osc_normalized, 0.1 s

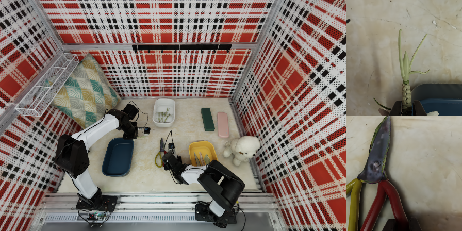R 269 -51 14, 65 29 -70, 30 -95 -11, 13. L 349 166 105, 11 -13 -99, -99 -5 -10, 10. Camera -72 -103 892, 61 5 -79, 8 -100 0

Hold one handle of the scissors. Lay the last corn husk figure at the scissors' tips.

[0.012, -0.004, 0.000, -0.007, -0.009, -0.015, 1.00, 0.055, -0.131, -0.026, 0.009, 0.018, -0.007, 0.81]
